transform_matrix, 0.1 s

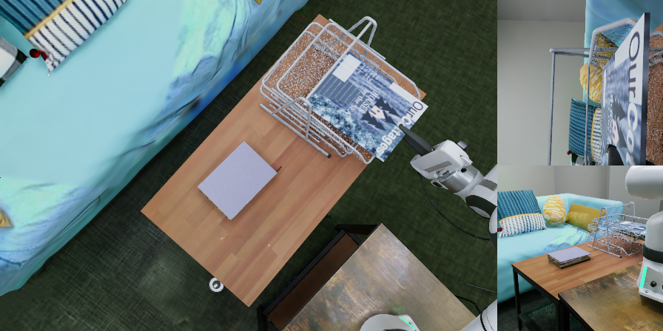R 338 -451 168, 100 8 -2, -2 1 -100, 15. Camera 456 31 1168, 12 -10 -99, -70 -71 -1
matrix: 0.083 -0.022 0.996 0.338 -0.996 0.012 0.083 -0.451 -0.014 -1.000 -0.020 0.168; gripper: 0.015

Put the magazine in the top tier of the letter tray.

matrix: 0.090 -0.007 0.996 0.339 -0.996 -0.001 0.090 -0.448 0.000 -1.000 -0.007 0.159; gripper: 0.014
